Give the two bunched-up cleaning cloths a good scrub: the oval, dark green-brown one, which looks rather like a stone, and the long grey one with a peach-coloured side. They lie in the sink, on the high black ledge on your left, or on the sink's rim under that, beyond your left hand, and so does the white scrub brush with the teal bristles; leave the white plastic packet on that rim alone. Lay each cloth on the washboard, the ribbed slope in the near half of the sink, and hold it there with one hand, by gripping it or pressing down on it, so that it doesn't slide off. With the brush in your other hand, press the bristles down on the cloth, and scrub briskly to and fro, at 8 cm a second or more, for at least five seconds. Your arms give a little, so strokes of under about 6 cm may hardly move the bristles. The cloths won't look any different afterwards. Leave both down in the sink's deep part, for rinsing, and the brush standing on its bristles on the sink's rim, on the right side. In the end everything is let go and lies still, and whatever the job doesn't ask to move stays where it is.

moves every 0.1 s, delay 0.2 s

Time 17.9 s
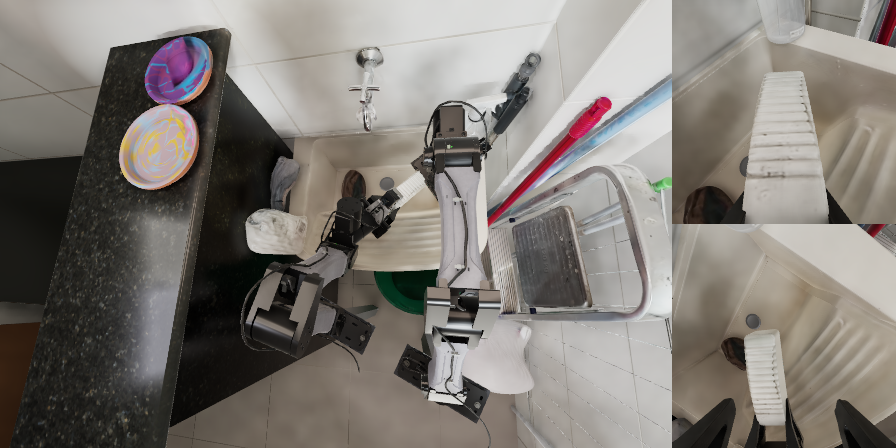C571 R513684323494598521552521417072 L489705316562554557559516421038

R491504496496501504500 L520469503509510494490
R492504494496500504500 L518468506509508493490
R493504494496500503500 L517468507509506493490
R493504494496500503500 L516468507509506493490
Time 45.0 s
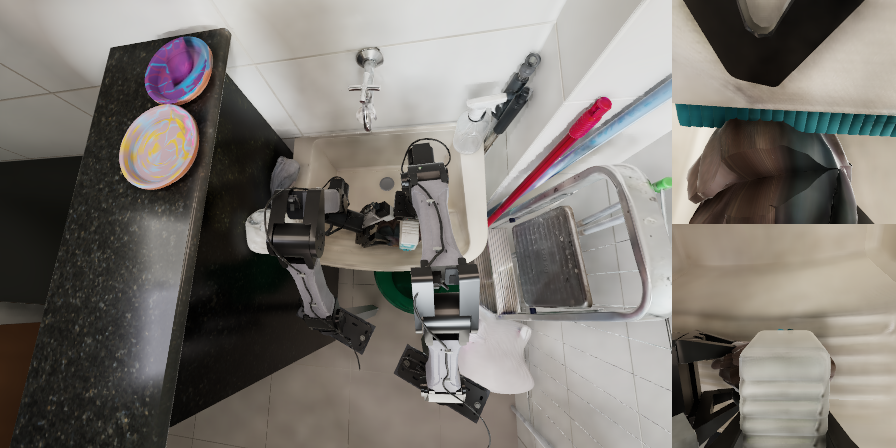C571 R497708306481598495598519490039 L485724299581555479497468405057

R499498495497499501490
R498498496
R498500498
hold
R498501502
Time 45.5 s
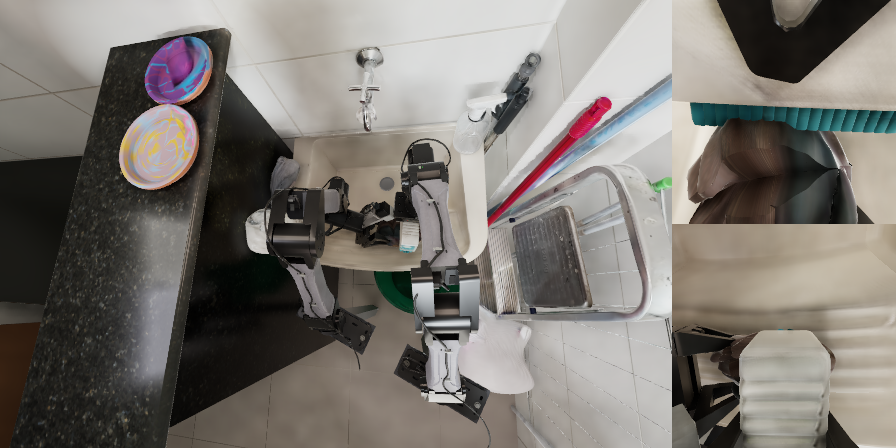C571 R497707304481598493598518489039 L485724299581555479497468405057

R499501502
R499500502
R499500502
hold
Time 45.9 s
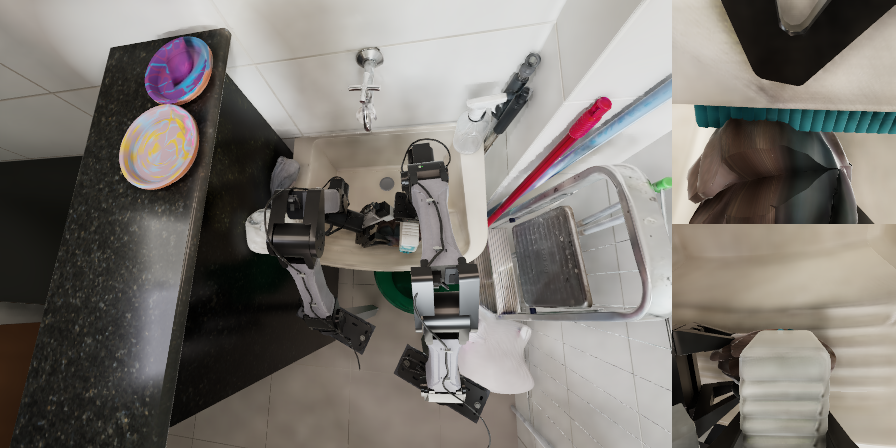C571 R497707304480598492598519489039 L485724299581555479497468405057

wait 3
R500506515
R501511529
R502516538
R503519536
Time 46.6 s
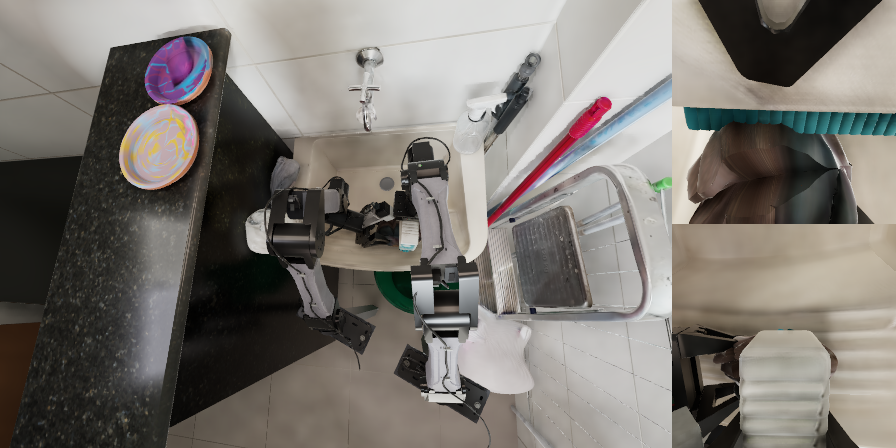C571 R497708307480598493598520490039 L485724299581555479497468405057

R501507493
R499496455
R499491436497500499490
R498489434495500498490
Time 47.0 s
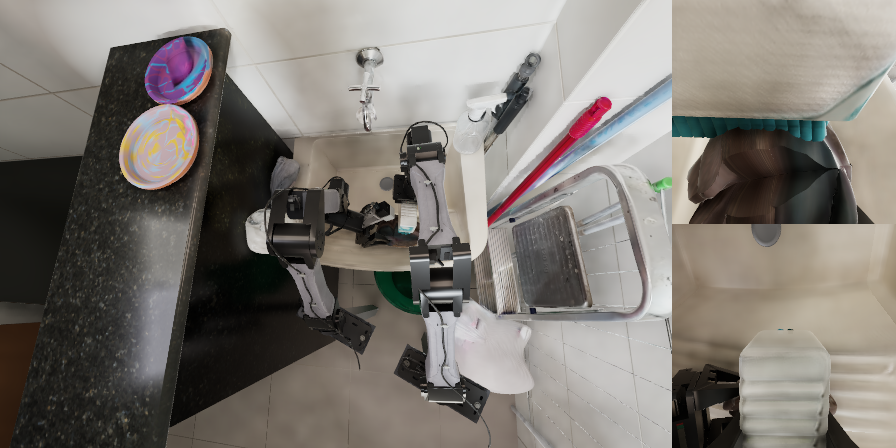C571 R497711315479598497597521491039 L485724299581555479497468405057

R497492445497500498490
R496491448497500498490
R498500482496500498490
R499510521495500498490
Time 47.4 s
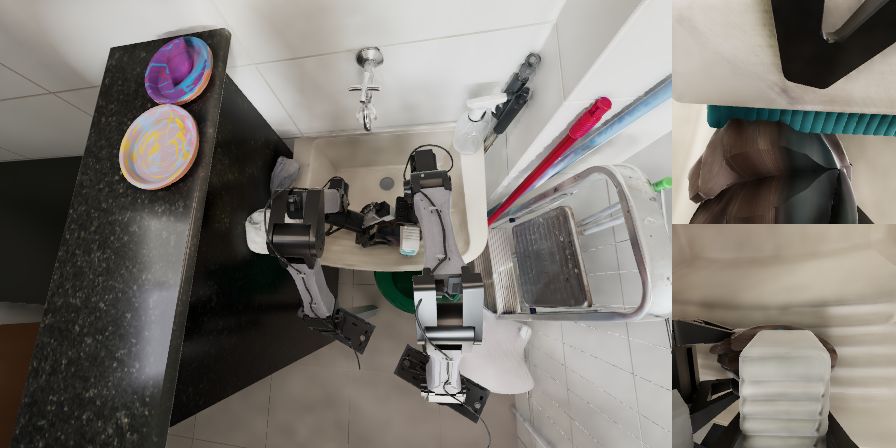C571 R497707299478598497597521491039 L485724299581555479497468405057

R501516542496501498490
R503519545498501498490
R504516532496501498490
R505516531496501498490
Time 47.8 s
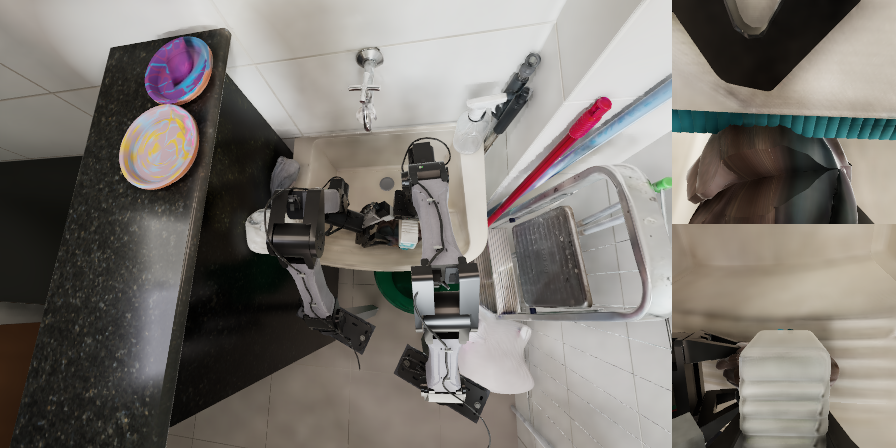C571 R496709310479598496597521491039 L485724299581555479497468405057

R503506494497500498490
R500496454497500498490
R500491435497500498490
R499489433495500498490
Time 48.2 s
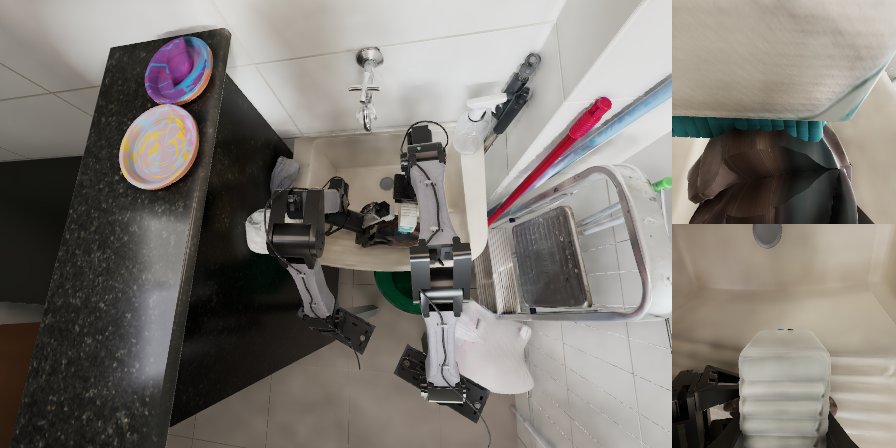C571 R497711317478598496597521491039 L485724299581555479497468405057

R497492445496500498490
R497491448497500498490
R498500483496500498490
R500510520495500498490
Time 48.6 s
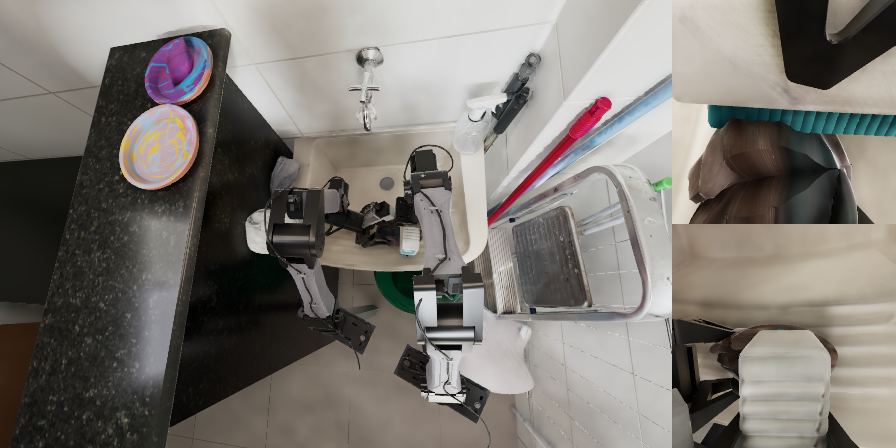C571 R497707299478598496597522491039 L485724299581555479497468405057

R502516541496501498490
R503519545498501498490
R504516532496501498490
R504516531496501498490
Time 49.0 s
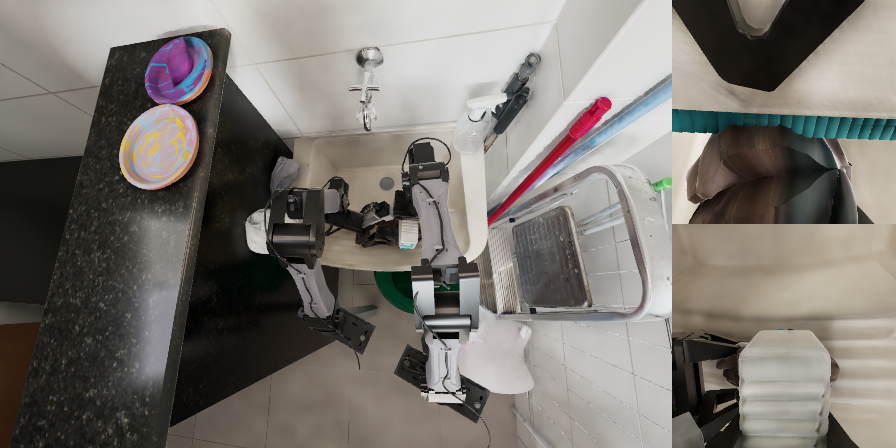C571 R496709310478597496597521491039 L485724299581555479498468405057

R503506493496500498490
R501496454497500498490
R500491435497500498490
R499488433495500498490
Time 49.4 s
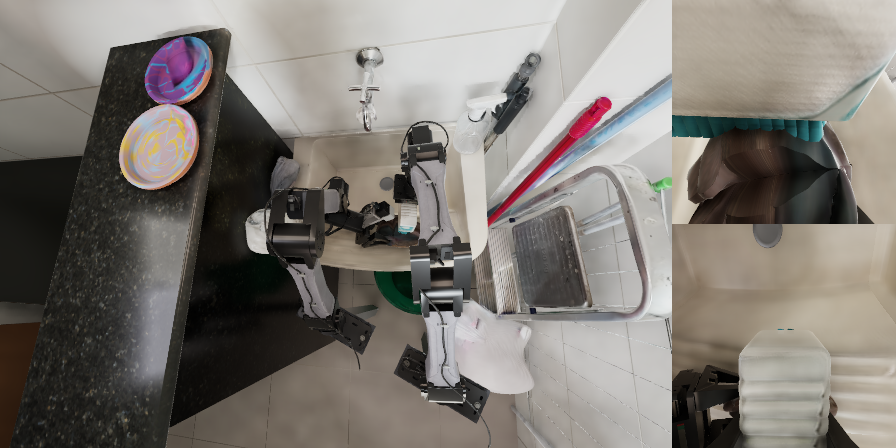C571 R497711317478597496597522491039 L485724299581555479498468405057

R497492444496500498490
R497492448497500497490
R498501483496500497490
R500511520495500497490
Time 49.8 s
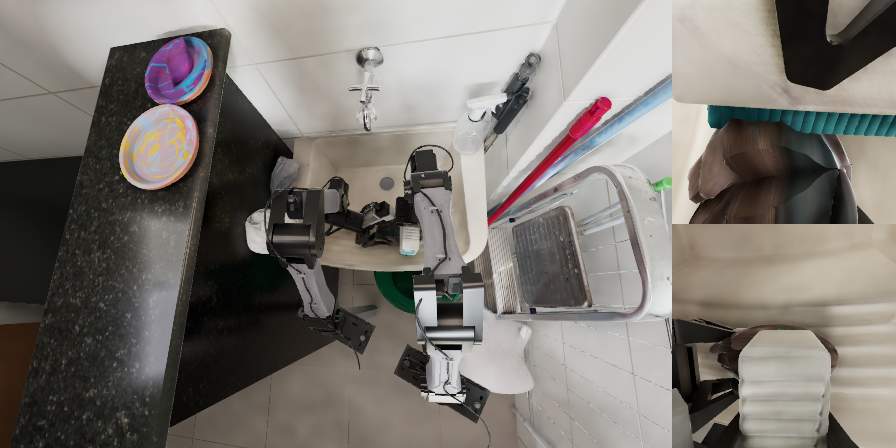C571 R497707301478597496597522491039 L485724299581555479498468405057

R503517541496501497490
R504519544497501498490
R505516533496501497490
R506517531496501498490
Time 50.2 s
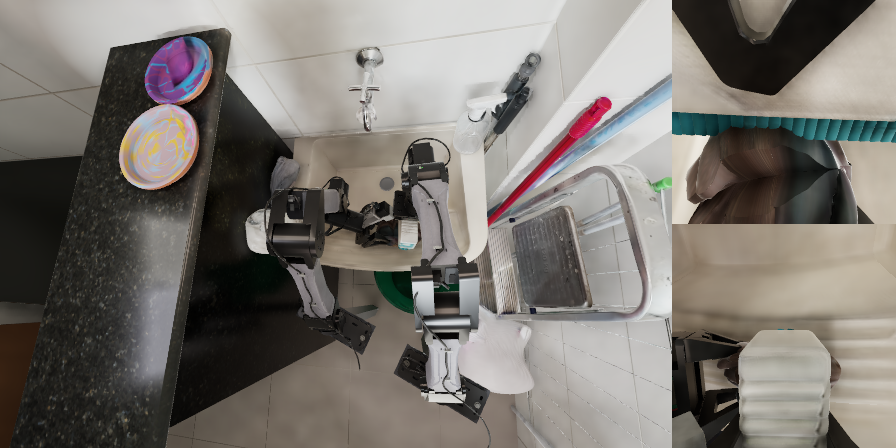C571 R496709308478597496597522491039 L485724299581555479498468405057

R503507493497500498490
R502497453497500498490
R500492435497500498490
R500489433495500497490
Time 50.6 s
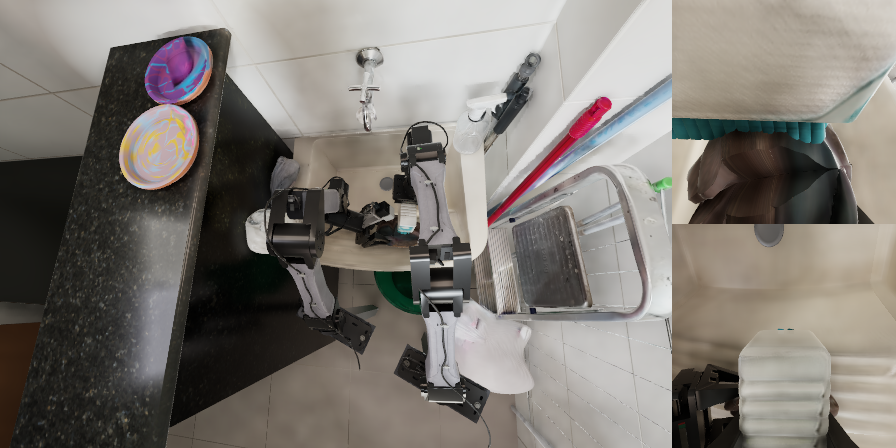C571 R496711317478597496597522491039 L485724299581555479498468405057

R498492445496500497490
R497492448497500497490
R499501483496500497490
R501511520495500497490
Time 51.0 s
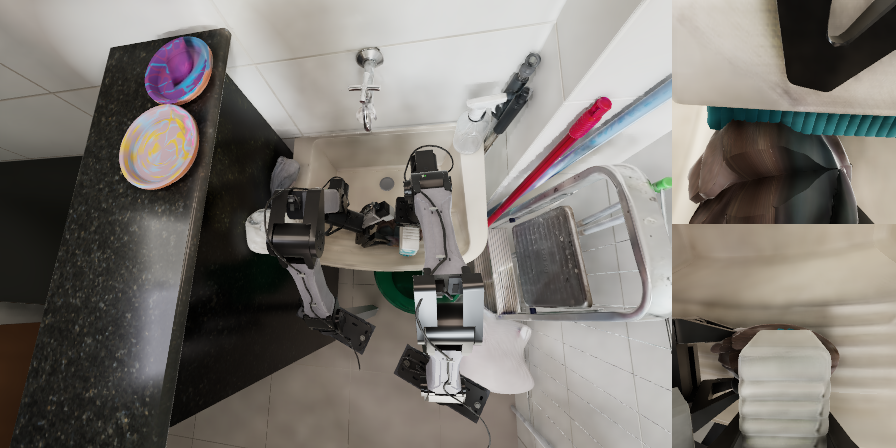C571 R497707299477597497597522491039 L485724299581555479498468405057

R503517541496501497490
R504519544497501497490
R505516533496501497490
R506517531496501497490
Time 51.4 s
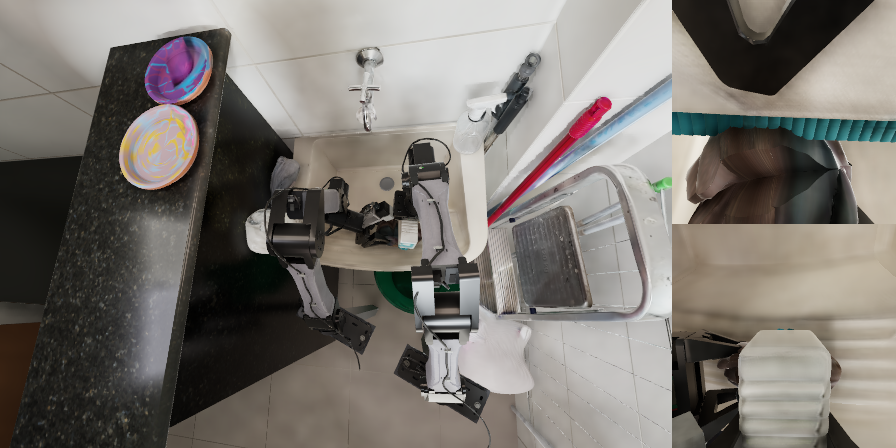C571 R496709308477597496597522491039 L485724299581555479498468405057

R504507493496501497490
R502496453496500497490
R502491435497500497490
R501489433495500497490
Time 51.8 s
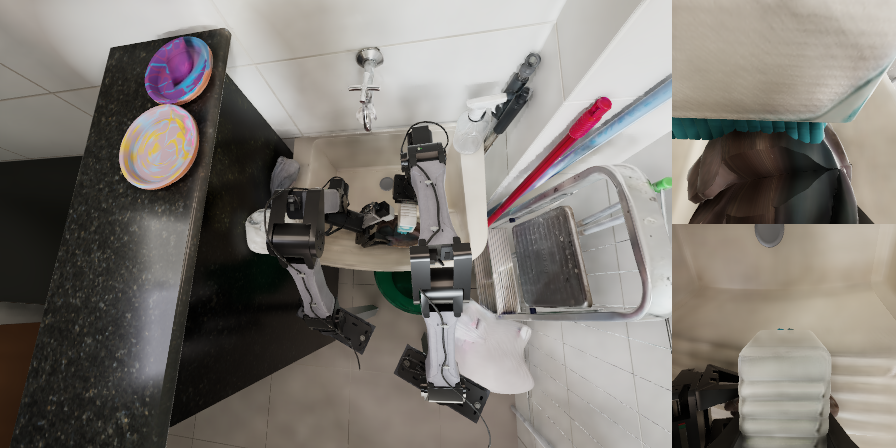C571 R496711316477597497597522491039 L485724299581555479498468405057

R499492444496500497490
R498492448497500497490
R500501483496500497490
R501510520496500497490
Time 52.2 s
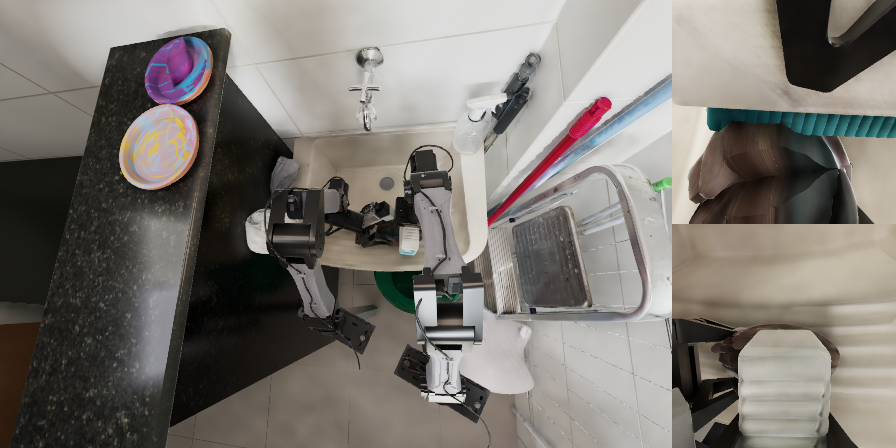C571 R497707299477597496597522491038 L485724299581555479497468405057

R502513527496501497490
R502512517497501497490
R503505495496501497490
R503505492496501497490
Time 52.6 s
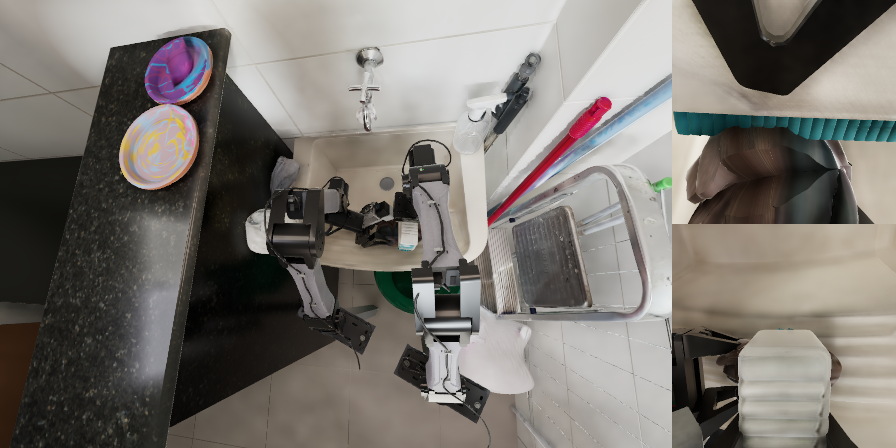C571 R496708306477597496597522491038 L485724299581555479498468405057

R503505492496501497490
R503505492496501497490
R503505492497501497490
R503505493497501497490
R502505493497500497490
R502504493497500498490
R502504493497500498490
R502504493497500498490
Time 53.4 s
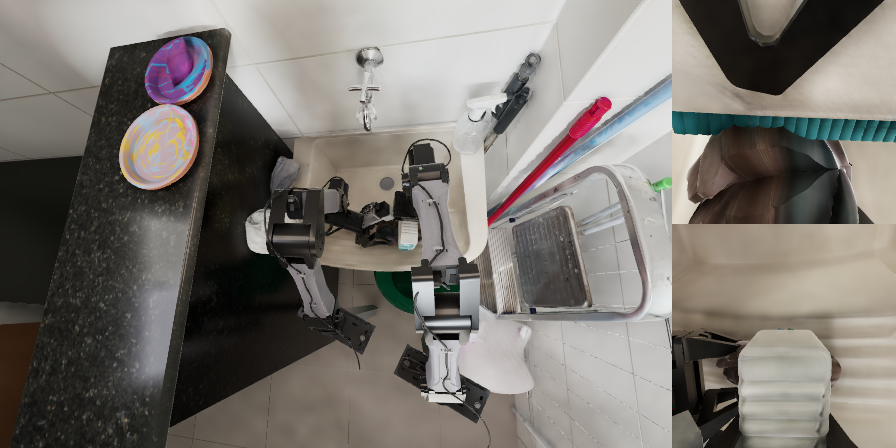C571 R496708306478597495597522491038 L485724299581555479498468405057

R502504493497500498490
R502508507497500498490
R503512521497500499490
R504515535
R503518544
R501508508
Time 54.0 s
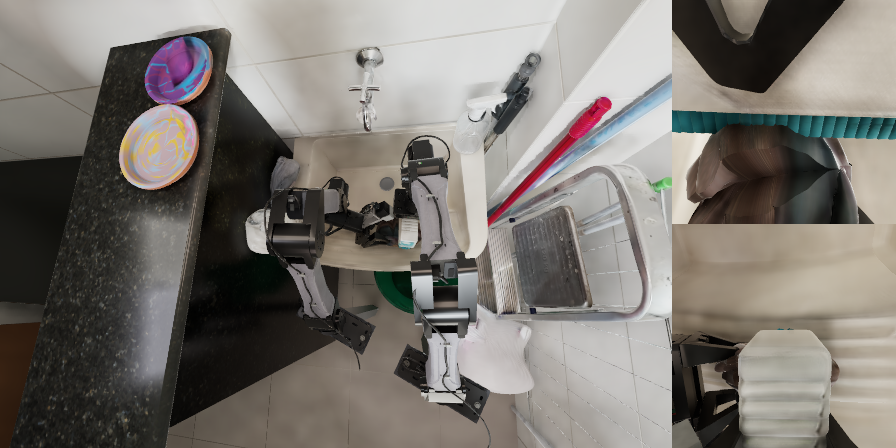C571 R497709308479597491597520490038 L485724299581555479498468405057

R499497471504500501490
R497491454505500501490
R496489447
R494491452498500502490
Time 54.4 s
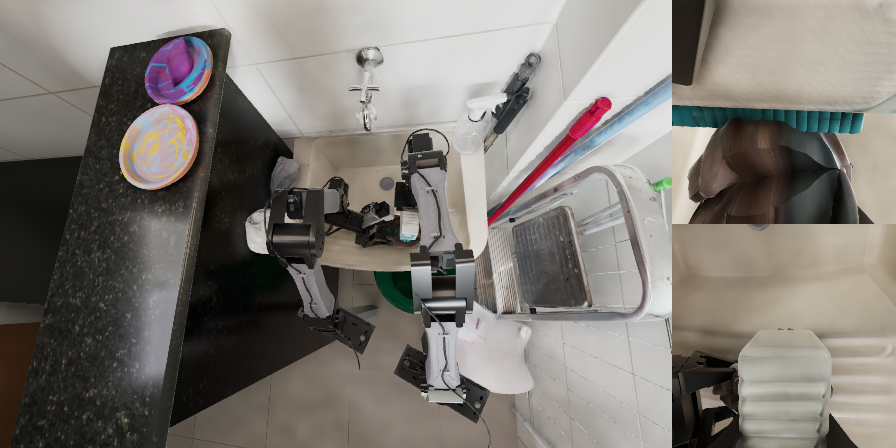C571 R498709307482598495598518490038 L484724298581555479497468405057

R491490452498500503490
R492498486496499504490
R493507523495499504490
R493512545496499504490
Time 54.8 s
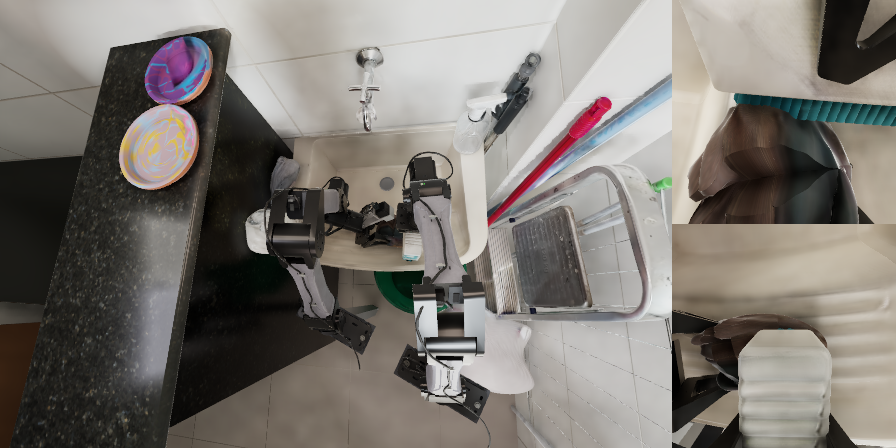C571 R499707297483599496598516490038 L484724298581555479497468405057

R494515551500499504490
R495514545501499505490
R495514546502499505490
R494505511504499505490
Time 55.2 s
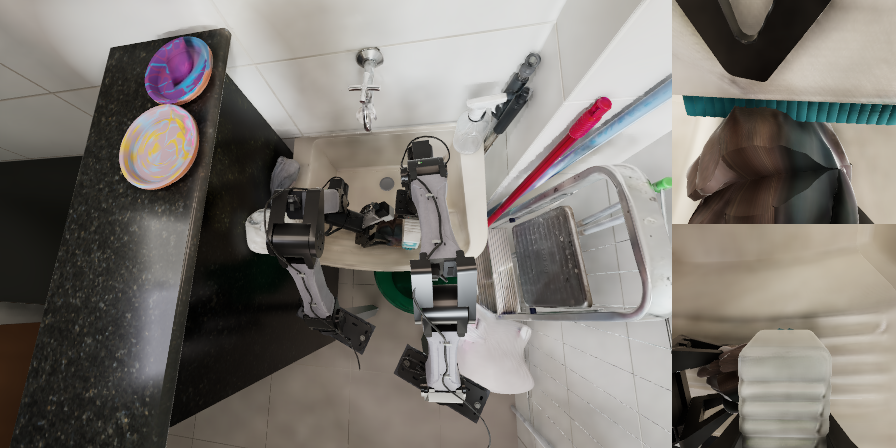C571 R499710309484598489598514489038 L484724299581555479497468405057

R492494472505499505490
R490487454505499505490
R489485447501498505490
R488488454499498505490
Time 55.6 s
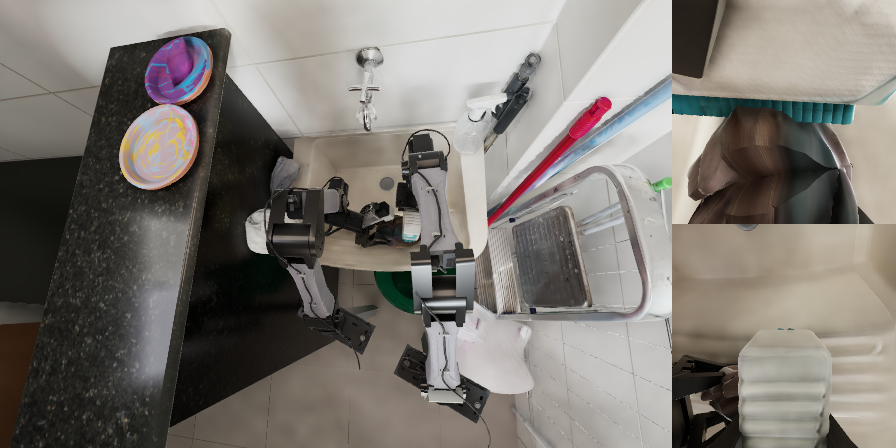C571 R499711309484599493598515489038 L484724299581555479497468405057

R487488454499498505490
R488496488498498505490
R490505524497499505490
R492511546497499505490
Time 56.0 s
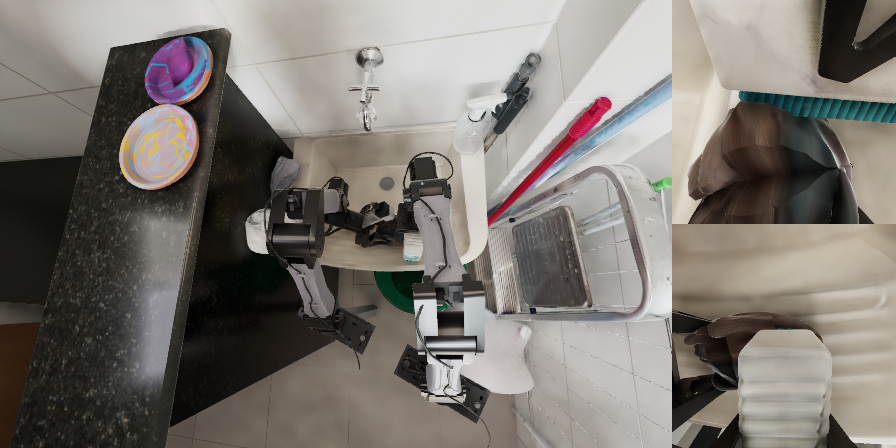C571 R499708296485599495598515490038 L484724299581555479497468405057

R492514553500499506490
R493513547501499506490
R494513546502499506490
R492503510504499506490
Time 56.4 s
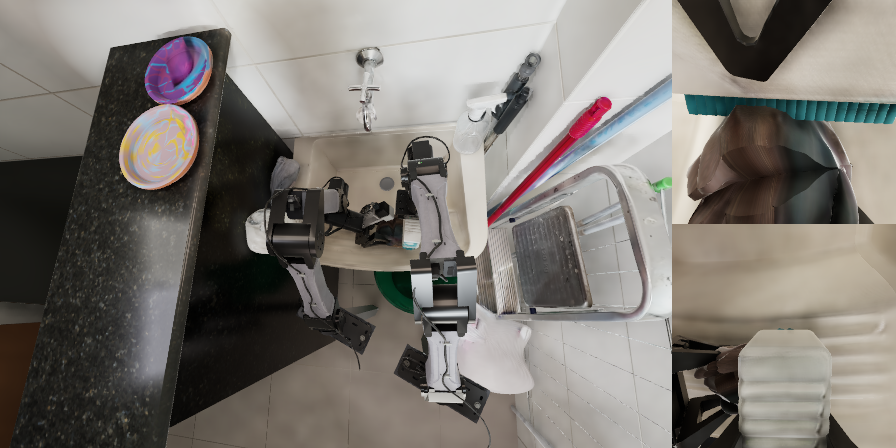C571 R499711309485598489598514489038 L484724299581555479497468405057

R491493472505499506490
R489487454505499506490
R488484447501498506490
R487487454500498506490
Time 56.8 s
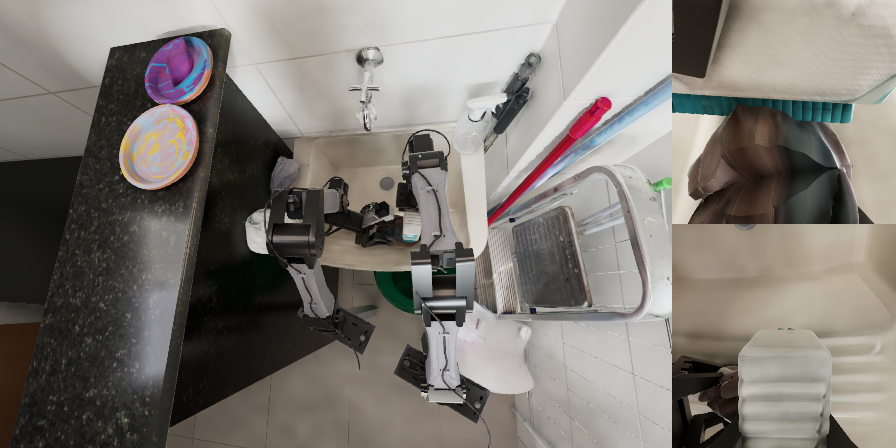C571 R500711309485599493598514489038 L484724299581555479497468405057

R486487454500498506490
R487495489498498506490
R489505526497498506490
R491510547498499506490
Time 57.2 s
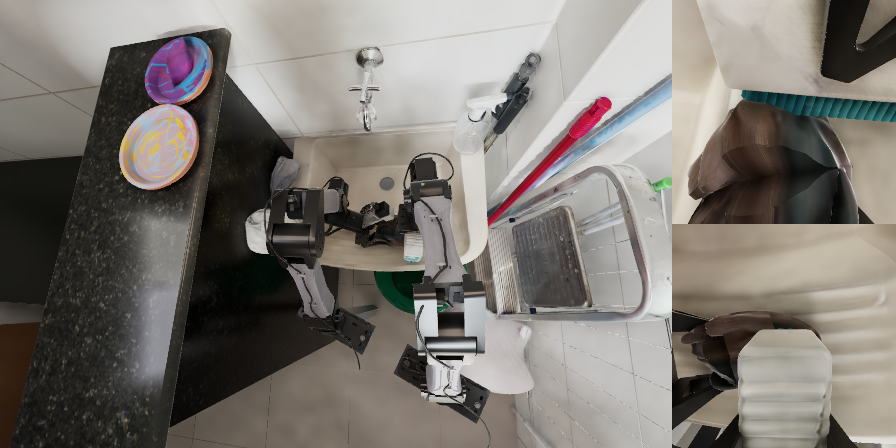C571 R500708297485599495598515489038 L484724299581555479497468405057

R491514553501499506490
R492512546501499506490
R493513548502499506490
R492503511504499506490
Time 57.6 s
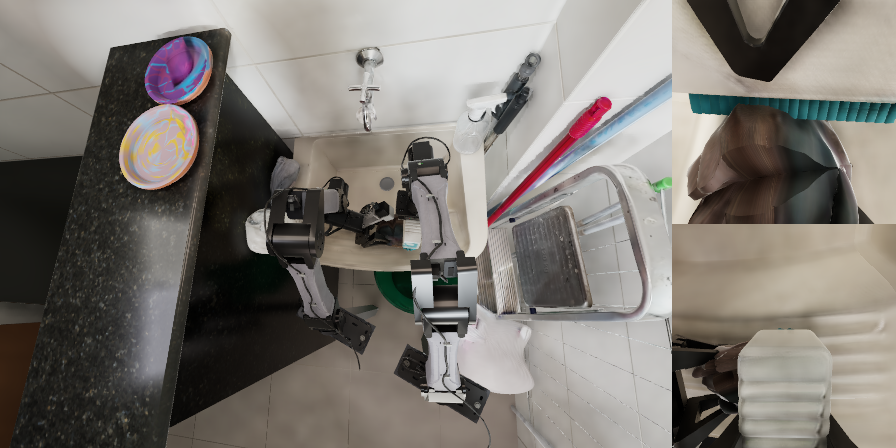C571 R499711309485598489598514488038 L484724299581555479497468405057

R490492472505499506490
R489486454505499506490
R488484448501498506490
R486487455500498506490
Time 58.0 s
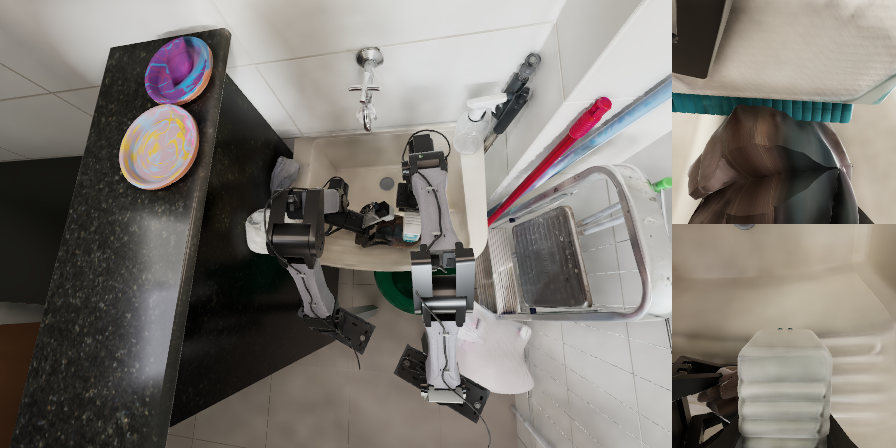C571 R500711306485599493598514489038 L484724299581555479497468405057

R486486455500498506490
R487495488498498506490
R489504526497498506490
R490506533498499506490
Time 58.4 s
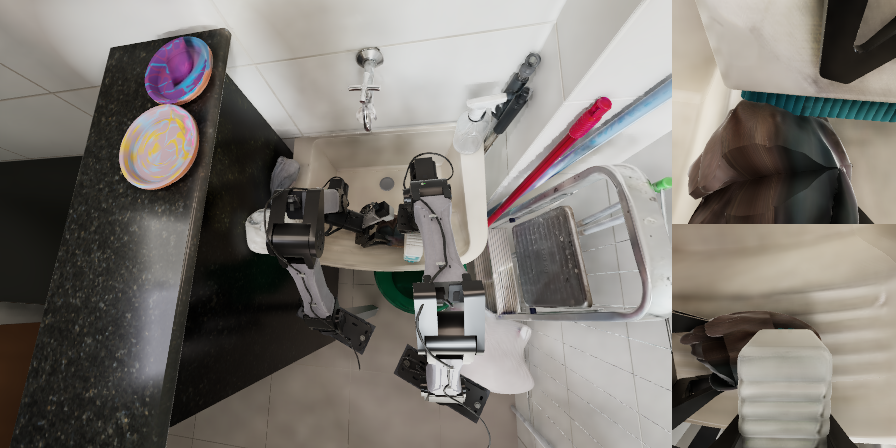C571 R500708296485599495598515490038 L484724299581555479497468405057

R490506526501499506490
R490501507502499506490
R490500505502499506490
R490500505502499506490
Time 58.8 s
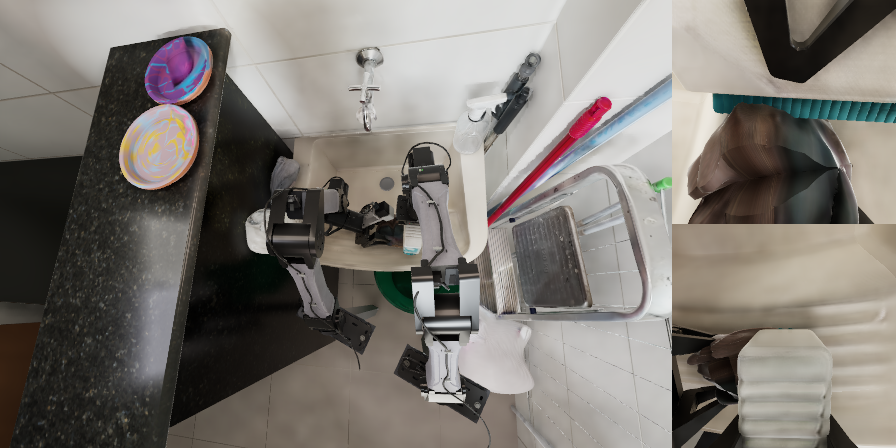C571 R499710303485599491598514489038 L484724299581555479498468405057

R490500505502499506490
R490500505502499506490
R490500505502499506490
R494489507502499506490
R499477510502499506490
R511460510503499507490
R524445510506499507490
R543447500512498509490 L500488508
R559454490516498511490 L501477516
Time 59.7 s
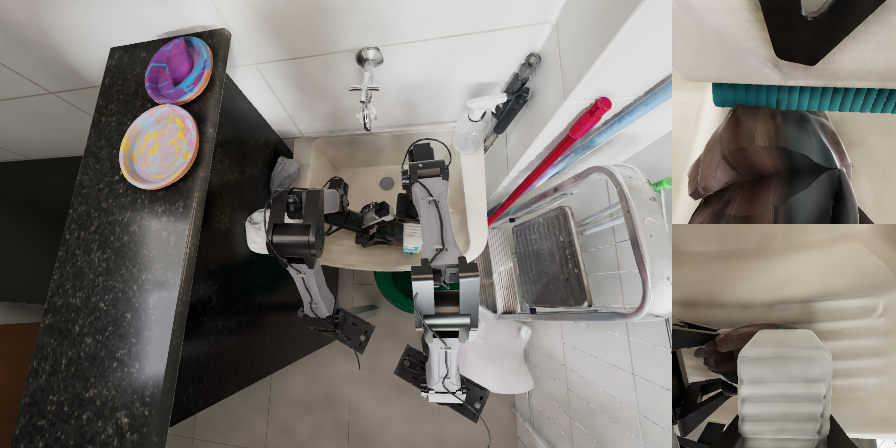C571 R501704303484598489598515489038 L484724299581555479498468405057

R558460484518497511490 L497470535502494503490
R549460489521496510490 L495464552504488505490
R531465500522494508490 L488474568507476510490
R520470505521493507490 L482486577509466514490
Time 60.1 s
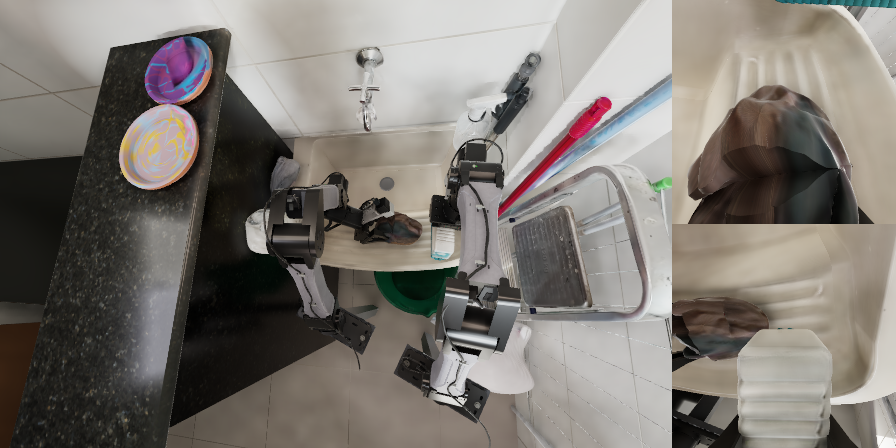C571 R520699297478597492597521485038 L484723302579558479499467405057

R511473510520493506490 L475498585511458517490
R508474513519495504490 L471504592514454518490
R507474515518497503490 L470506593515453518490
R505474517518498502490 L469504595518453519490
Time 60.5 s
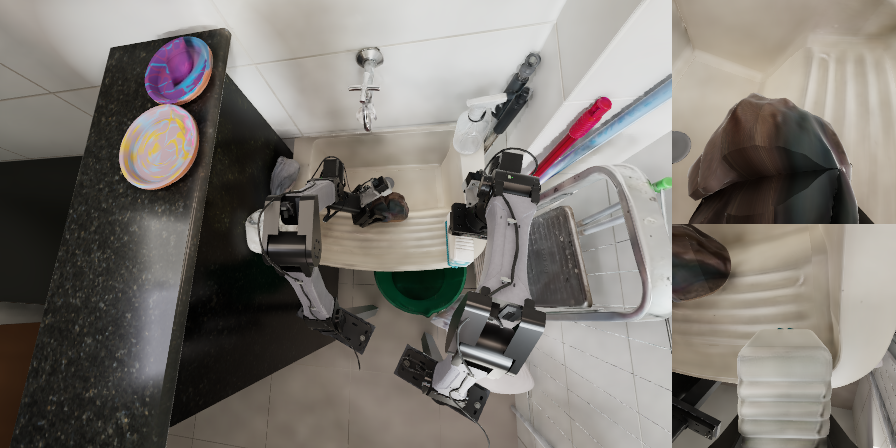C571 R527697292472596495596527490038 L478725320566575504534475409057

R503475517517498502490 L469509585516452515490
R502475517517498501490 L469517574513450511490
R503475517516499501490 L471525558510449506490
R503475517516499501490 L470528547510447503490
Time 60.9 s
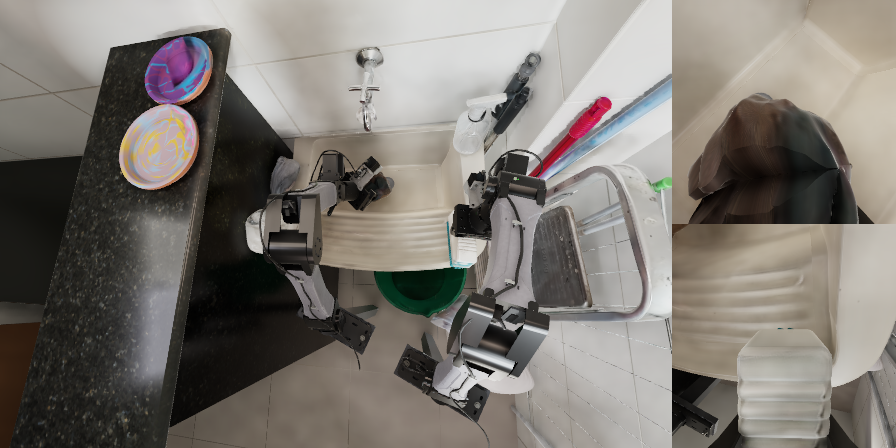C571 R527697292471596496596528491038 L467733338539586532572492431057

R503477516515499501490 L475527537511455501490
R502483513511500500490 L479526532512463500490
R501491509507500500490 L488518529513476499490
R500498505 L494511528513485498490
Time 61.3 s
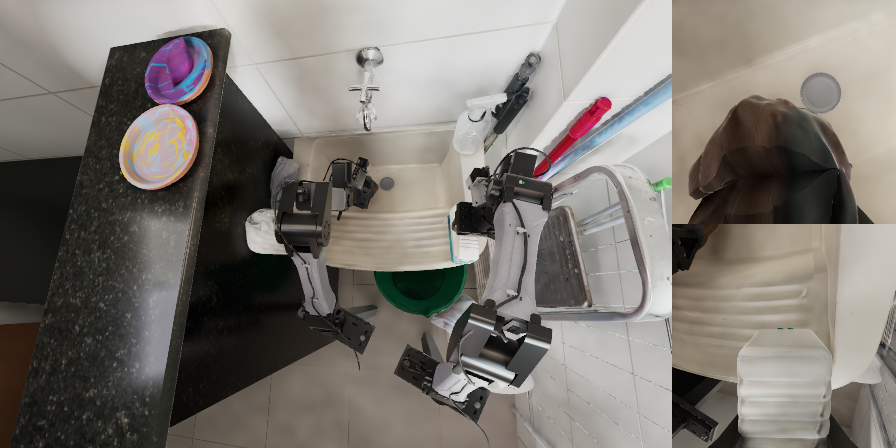C571 R528691295470595507595530495038 L459750340516591539594498467057

R500501502 L498504524512491498490
L500501523512494498490
L501497523512495498490
L502495522511496498490
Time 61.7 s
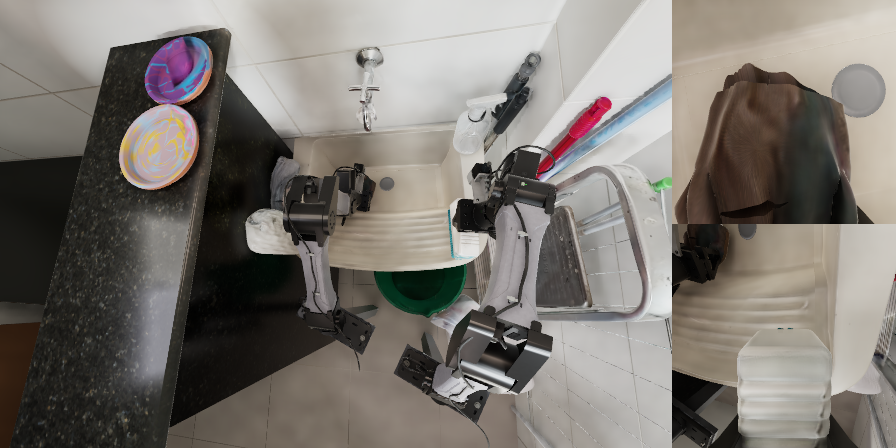C571 R528690297470595510595530496038 L457757340511590541597499476057

L502492521510497497490
L502490521510497497490
L502489521510497497490
L502489520509497497490
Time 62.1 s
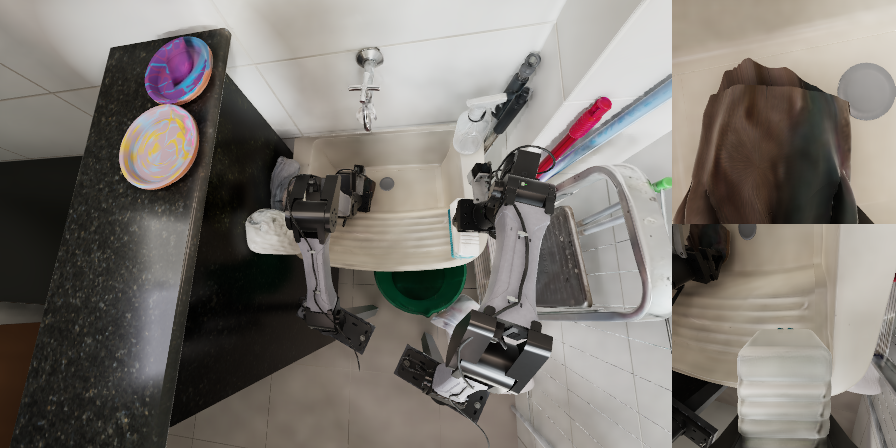C571 R528690297470595510595530496038 L457758340511590543597500476057

L502490520509497497490
L502490520509497498490
L502490519509497498490
L501491517508498498490
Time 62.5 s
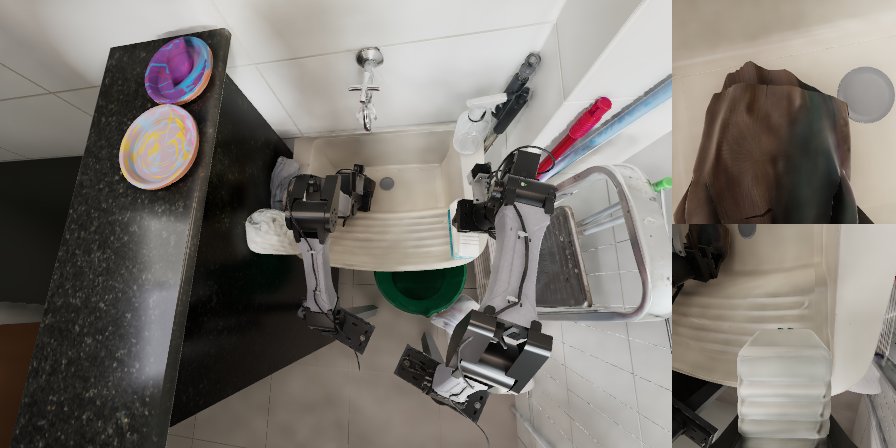C571 R528690297470595510595530496038 L457758341511589544597499477057

L501492514506499499490
L501494509504500500490
L500496506
L500497504
